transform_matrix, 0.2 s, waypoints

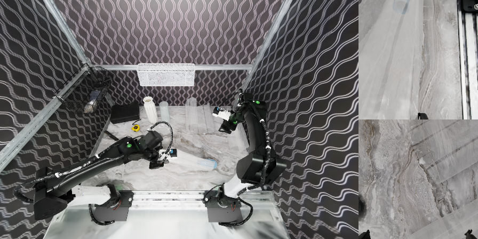R 357 -325 240, 32 26 -91, 85 -50 15, 84. L 152 8 185, 1 -55 -84, -100 -2 1, 4. Camera -55 -60 800, 63 0 -78, 0 -100 0
right matrix: 0.418 0.851 0.317 0.357 0.825 -0.502 0.260 -0.325 0.381 0.153 -0.912 0.240; gripper: 0.084
left matrix: 0.025 -1.000 0.007 0.152 -0.838 -0.025 -0.546 0.008 0.546 0.008 -0.838 0.185; gripper: 0.004

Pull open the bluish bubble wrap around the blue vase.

right matrix: 0.406 0.904 0.135 0.308 0.871 -0.428 0.242 -0.314 0.277 0.019 -0.961 0.211
left matrix: 0.014 -1.000 -0.007 0.149 -0.849 -0.008 -0.528 0.058 0.528 0.013 -0.849 0.186; gripper: 0.000
